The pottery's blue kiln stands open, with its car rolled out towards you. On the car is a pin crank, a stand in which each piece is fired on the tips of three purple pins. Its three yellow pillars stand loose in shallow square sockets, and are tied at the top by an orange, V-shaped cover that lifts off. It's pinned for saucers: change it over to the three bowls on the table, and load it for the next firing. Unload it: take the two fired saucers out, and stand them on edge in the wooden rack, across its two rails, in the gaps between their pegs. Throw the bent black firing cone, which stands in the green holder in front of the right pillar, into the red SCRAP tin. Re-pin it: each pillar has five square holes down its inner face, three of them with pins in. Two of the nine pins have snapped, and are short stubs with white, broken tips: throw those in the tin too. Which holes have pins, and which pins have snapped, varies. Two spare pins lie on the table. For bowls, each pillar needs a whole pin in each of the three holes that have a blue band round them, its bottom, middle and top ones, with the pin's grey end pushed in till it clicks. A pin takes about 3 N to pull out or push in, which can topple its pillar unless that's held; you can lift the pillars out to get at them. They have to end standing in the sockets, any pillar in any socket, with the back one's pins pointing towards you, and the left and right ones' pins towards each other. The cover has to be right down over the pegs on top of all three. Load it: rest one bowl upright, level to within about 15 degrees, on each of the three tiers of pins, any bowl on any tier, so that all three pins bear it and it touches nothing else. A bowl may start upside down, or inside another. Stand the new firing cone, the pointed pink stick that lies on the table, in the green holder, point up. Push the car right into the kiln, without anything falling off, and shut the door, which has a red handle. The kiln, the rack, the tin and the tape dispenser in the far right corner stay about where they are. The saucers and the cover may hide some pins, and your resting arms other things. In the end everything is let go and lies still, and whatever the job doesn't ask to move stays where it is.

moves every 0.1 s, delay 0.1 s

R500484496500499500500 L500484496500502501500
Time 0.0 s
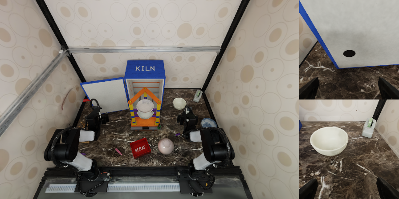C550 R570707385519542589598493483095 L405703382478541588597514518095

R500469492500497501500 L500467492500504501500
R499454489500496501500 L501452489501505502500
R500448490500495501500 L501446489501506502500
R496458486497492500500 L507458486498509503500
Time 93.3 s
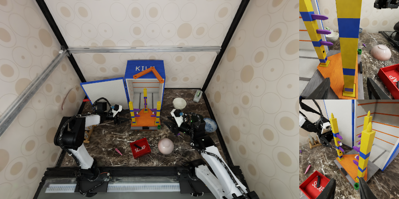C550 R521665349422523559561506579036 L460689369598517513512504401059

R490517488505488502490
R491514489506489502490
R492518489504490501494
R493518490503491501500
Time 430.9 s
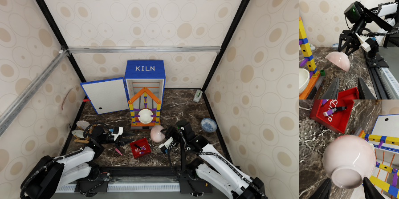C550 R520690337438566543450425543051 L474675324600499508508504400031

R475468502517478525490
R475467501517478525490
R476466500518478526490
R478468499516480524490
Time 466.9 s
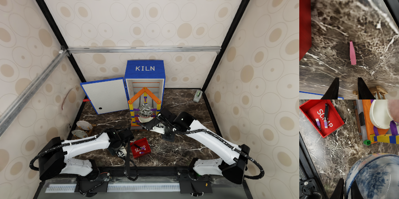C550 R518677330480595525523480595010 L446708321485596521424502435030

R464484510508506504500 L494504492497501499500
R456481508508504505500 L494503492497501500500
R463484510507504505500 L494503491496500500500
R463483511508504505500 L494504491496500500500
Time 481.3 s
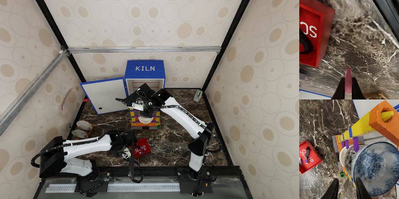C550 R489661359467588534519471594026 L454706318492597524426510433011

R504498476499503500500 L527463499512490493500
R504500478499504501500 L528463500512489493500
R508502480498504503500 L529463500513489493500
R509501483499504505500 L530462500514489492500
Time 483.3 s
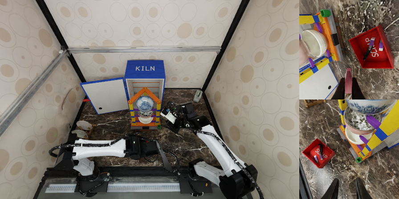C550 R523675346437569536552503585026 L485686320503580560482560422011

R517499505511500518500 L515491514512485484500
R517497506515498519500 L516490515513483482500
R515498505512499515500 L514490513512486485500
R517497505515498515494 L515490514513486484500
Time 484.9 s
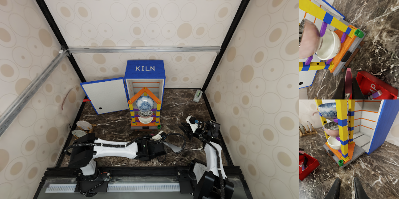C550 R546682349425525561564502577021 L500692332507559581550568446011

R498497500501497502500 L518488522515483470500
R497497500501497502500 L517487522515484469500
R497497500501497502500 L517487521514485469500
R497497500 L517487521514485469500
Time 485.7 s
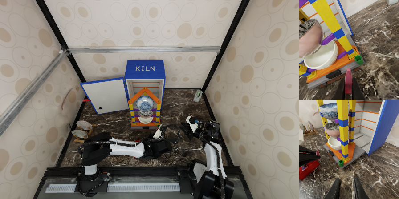C550 R546682349424524561563501578021 L511695342510540591589538474011

R497497500 L514487519513485468500
R498497500 L513487521512486471500
R499497500 L512487523511487473500
R499498501 L510486527510490478500
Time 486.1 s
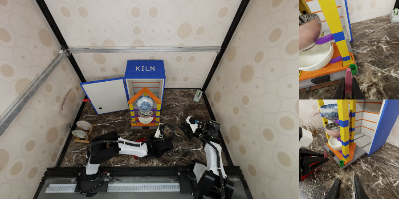C550 R546682349424524560562501578021 L515699347509532594597519485011

R499498501 L509485528509492482500
R499498500 L507484525508494486500
R499497500 L507486520507496490500
R499497500 L508487515506497492500
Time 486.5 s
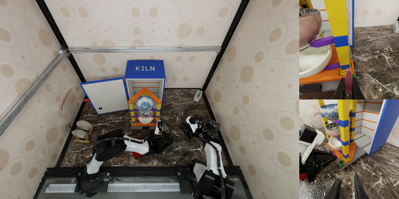C550 R546682349424523560562501578021 L516700355506527596599508491011

R498497500 L508489512505498493500
R498497500 L508490510504498494500
R499497500 L507492508504499495500
R499497501 L507493506503499495500
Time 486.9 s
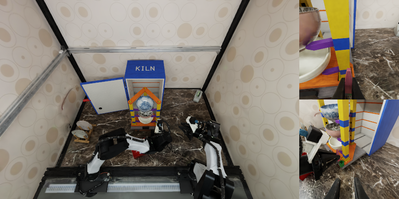C550 R546682349424523560562501578021 L516702358506525597600506493011

R499497500 L507495505503499495500
R499497500 L506494504503499496500
R499497500 L506492503503499496500
R498497500 L506489503503499496500
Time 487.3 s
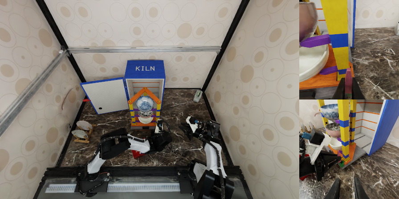C550 R546682349424523560562501578021 L517704358506525597600505492011

R498498500 L505488503503499495500
R499497500 L505488503503499495500
R499498501 L505488503503499496500
R499497501 L505489503503498496500
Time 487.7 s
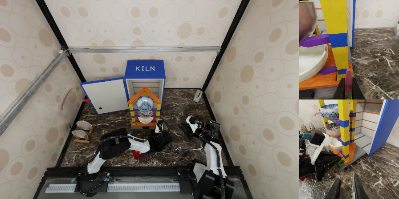C550 R546682349424523560562501578021 L517704359506525597600505492011

R499498500 L504489503503498496500
R499497501 L504489503503498496500
R499497501 L504489503503498496500
R499497500 L504489503503498496500
R499498501 L504489503503498496500
R499497501 L503489503503498497500
R499497500 L502491502503498498500
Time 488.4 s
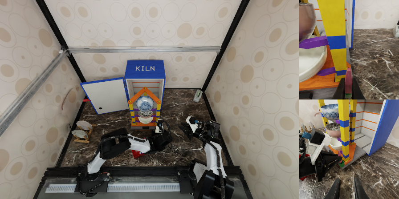C550 R546682349424523560562501578021 L518703359507525597600504492011

R500497501 L499495501
R499497501 L498497501
R498497500 L498497501
R499498500 L498498500
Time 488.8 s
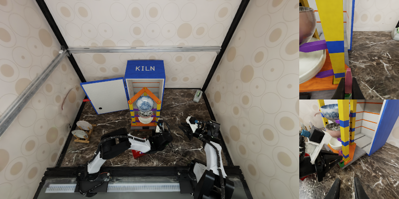C550 R546682349424523560562501578021 L519701359507523597600501493011

R499497501 L498498500
R499497501 L498498500
R499498500 L498498500
R499497501 L498498500
R499497501 L499498500
R499497500
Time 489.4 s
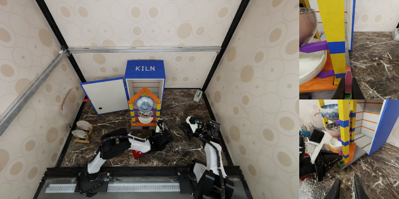C550 R546682349424523560562501578021 L518701359506523597600502493011

R499497501
R499497501
R499498500
R500497501 L500501500
R499497501 L500503500
R498497500 L500505500
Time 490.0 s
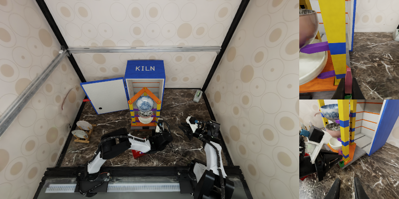C550 R546682349424523560562501578021 L518701359505522597600502494011

R499497500 L500506500
R499497501 L499506500
R499497501 L499506500
R499497500 L499506500
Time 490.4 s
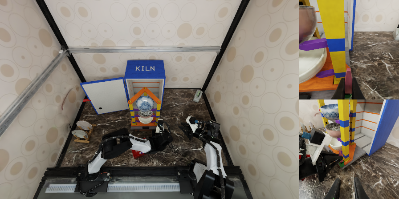C550 R546682349424523560562501578021 L518702359505522597600502494011

R499497501 L498507500
R499497501 L498509500
R499498500 L498510500
R499497501 L497510500
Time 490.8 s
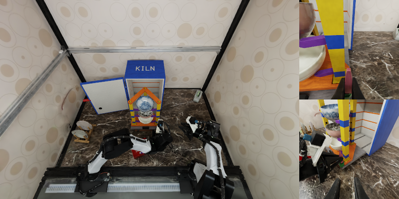C550 R546682349424523560562501578021 L519704360506522597600501494011

R499498501 L497510500
R499497500 L497510500
R499497501 L497510500
R499497501 L496509499
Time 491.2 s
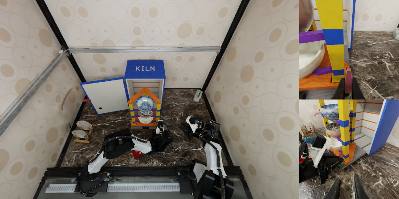C550 R546682349424523560562501578021 L519705360506521598600501494011

R499497500 L496509499
R500498501 L496509499498501502500
R499497501 L496510499498501502500
R498497500 L496510499498501502500
R499497500 L496509499498501502500
R499497501 L496509499498501502500
R499497501 L496509499498501502500
R499497500 L496510499498501502500
R499497501 L496509499498501502500
R499497501 L497509499498501502500
R499497500 L497509499498501502500
R499497501 L496509499498501502500
R499497501 L496509499498501502500
R499497500 L496509499498501502500
R500497501 L496509499498501502500
R499497501 L496509499498501502500
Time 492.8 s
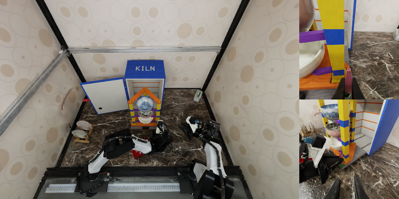C550 R546682349424523560562501578021 L519705360505521598600499495011

R498497500 L497509499498501503500
R499497500 L497509499498501503500
R499497501 L497509499498501504500
R499497501 L497509499498501504500
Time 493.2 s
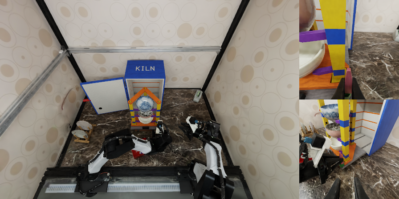C550 R546682349424523560562501578021 L519705360505520598600499495011

R499497500 L497509499498501504500
R499497501 L497509499498501504500
R499497501 L497509499498501504500
R499497500 L498509499498501504500
R500497501 L499504500499501502500
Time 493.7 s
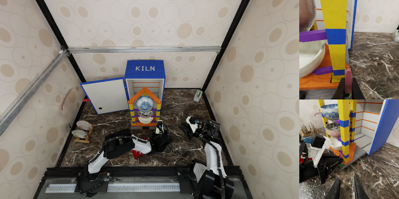C550 R546682349424523560562501578021 L519705360506520598600498495011

R499497501 L500500500500500500500
R499497500 L500500500500500500517
R499497500 L499500500500500500517
R499497501 L500500500500500500511
R498497500
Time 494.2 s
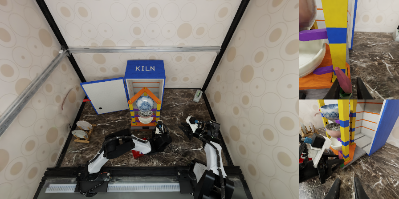C550 R546682349424523560562501578021 L518706360505520598600499495027

R499497500 L501498501
R499497501 L501498501
R499497501 L501498500
R499497500 L502498500
R499497501 L502498500
R499497501 L502498500
R499497500 L502498500
R499497501 L502498500
R499497501 L502498500
R499497500 L502498500
R499497501 L502498500
R499497501 L502498500
R499498500 L502498500
R500497501 L502498500
R499497501 L502498500
R499497500 L502498500
R499497500 L501498500
R499497500
R499497500
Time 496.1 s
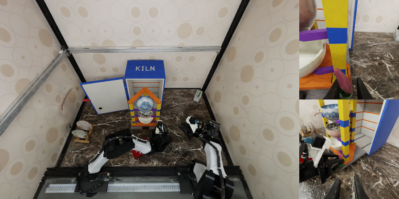C550 R546682349424523560562501579021 L518706360505520598600498495027

R499497500
R498497500
R498497500
R499498500
R499498501
R499497501
R499497500
R499497501
R499497501 L500499500500500500494
R499497500 L500499500500500500494
R500497501 L500499500500500500488
R499498501 L500499500500500500488
R499497500 L500499500500500500490
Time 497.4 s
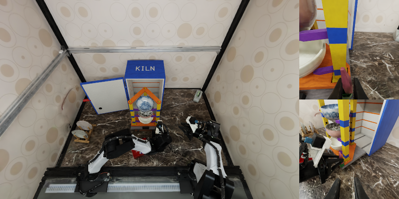C550 R546682349424523560562501579021 L518706360505520598600498495015

R499497500 L500499500500500500493
R499498500 L500499500500500500493
R499497500 L500499500500500500494
R499497500 L500499500500500500504
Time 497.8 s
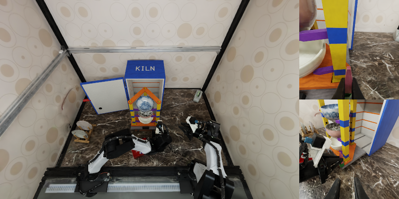C550 R546682349424523560562501579021 L518706360505520598600498495011

R498497500
R499497500 L500498500
R499497500 L499496500
R499497501 L498495500
R498497500 L496495500
R499497500 L496496500
R499497501 L496495500
R499497501 L496495500
R499497500 L496496500
R499498501 L496496500
R499498501 L496495500
R499497500 L496496500
R499497501 L496496500
R499497501 L496496500
R499497501 L496496500
R500497501 L496495500
R499498501 L497496500
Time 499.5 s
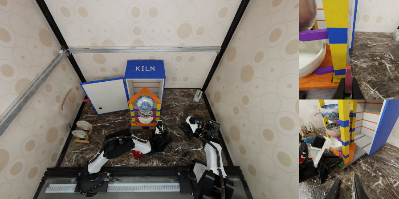C550 R545682349424523560562501579021 L518706360505520598600499495011

R499497501 L498496500
R499498501 L499496500
R500498501 L499496501
R499497501 L499496500
R499497501 L499495501
R499497501 L499495501
R500497501 L499495501
R499497501 L499495501
R499497501 L499495501
R499497501 L499496500
R500497501 L499497500
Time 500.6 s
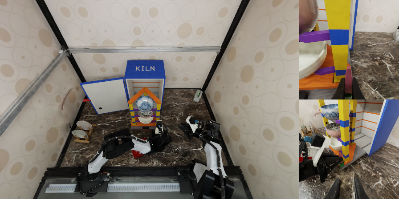C550 R545682349424523560562501579021 L518705360505520598600499495011

R499498501
R499497501
R499497501
R500498501 L499502500
R500498501 L499503500
R499497501 L499504500
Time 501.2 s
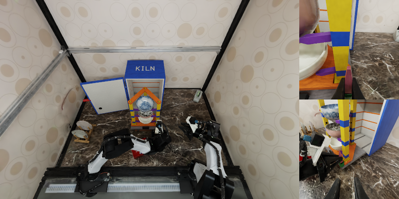C550 R545682349424523560562501579021 L518705360505520598600499495011

R499497500 L500504501
R499497500 L500505501
R499497501 L500506501
R499497500 L501509500
R499497500 L501511500
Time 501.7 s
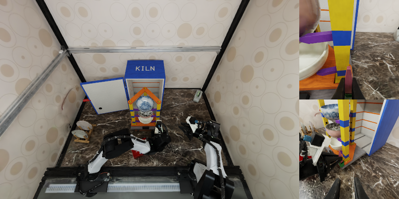C550 R546682349423523560562501579021 L517705360505520598600499495011

R499497501 L501514500
R498497500 L501517500
R499497500 L501518500
R499497501 L500518500
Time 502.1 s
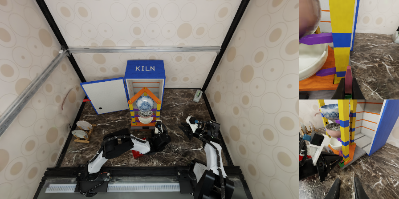C550 R546682349423523560562501579021 L517704360506520598600497495011

R499497501 L500518500
R499497500 L500517500
R499497501 L500517500
R499497501 L500517500
R499497500 L500517499
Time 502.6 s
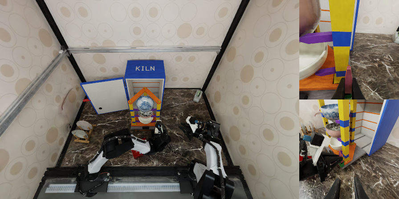C550 R546682349423523560562501579021 L518705360506519598600496495011

R500497501 L499514499
R499497501 L500508500
R499497500 L500504500
R499497500 L500504500
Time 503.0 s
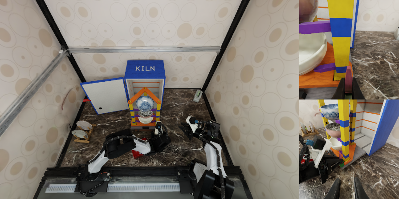C550 R545682349423523560562501579021 L517708360505520598600498495011

R499497501 L500504499
R499497500 L500504499
R499497500 L500504499
R499497500 L500504499
R499497500 L500504499
R498497500 L500504500
R498497500 L500504499
R499497500 L500503499
R499498501
R499497501
R499497500
R500497501
R499497501
R499498500
R499497500 L500501500500500500517
